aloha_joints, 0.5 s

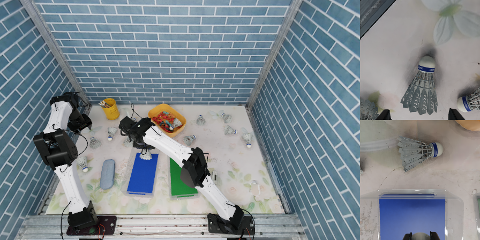R joints 56 139 143 -80 18 57, 336 87 139, 37 1 -93, -6 -100 -4, 18. L joints 18 131 126 -80 -2 -32, 435 452 112, 6 7 -100, 76 -65 1, 50. Camera -121 -67 881, 64 -1 -77, 0 -100 1
[0.308, 2.288, 2.192, -1.402, -0.041, -0.564, 0.55, 0.975, 2.419, 2.488, -1.399, 0.318, 0.989, 0.19]

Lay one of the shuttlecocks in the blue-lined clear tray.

[0.310, 2.322, 2.110, -1.283, -0.032, -0.441, 0.54, 0.963, 2.439, 2.391, -1.339, 0.310, 0.977, 0.18]
